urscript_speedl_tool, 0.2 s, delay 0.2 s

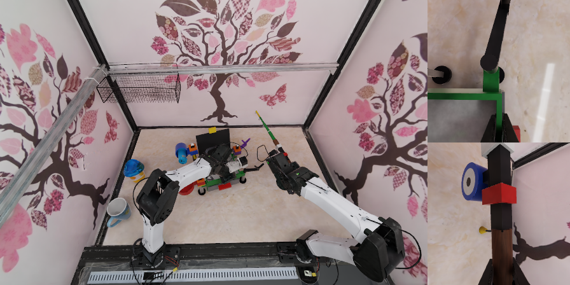R 342 692 421, 52 58 62, 65 -74 15, 20. L 90 792 447, 54 82 18, 30 1 -96, 5. Camera 888, -1 77 64, 100 1 0

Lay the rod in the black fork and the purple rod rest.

speedl(in_tool([0.000, 0.000, 0.000, 0.00, 0.00, 0.00]), a=5) # right
rq_move(255) # right
speedl(in_tool([-0.001, -0.002, -0.001, -0.01, -0.02, 0.01]), a=5) # left
rq_move(255) # left
